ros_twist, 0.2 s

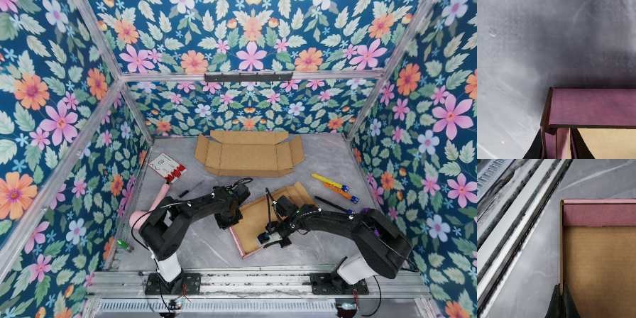R 130 -46 35, -30 60 -74, 89 45 0, 3. L 221 105 20, 0 1 -100, 43 -90 -1, 22. Camera -107 50 910, 61 1 -79, 0 -100 -2

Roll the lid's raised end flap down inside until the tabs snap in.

right_twist: {linear: {x: -0.002, y: 0.001, z: 0.000}, angular: {x: 0.00, y: 0.00, z: 0.00}}
right_gripper: {position: 0.000}
left_twist: {linear: {x: 0.000, y: 0.000, z: 0.000}, angular: {x: 0.00, y: 0.00, z: 0.00}}
left_gripper: {position: 0.022}
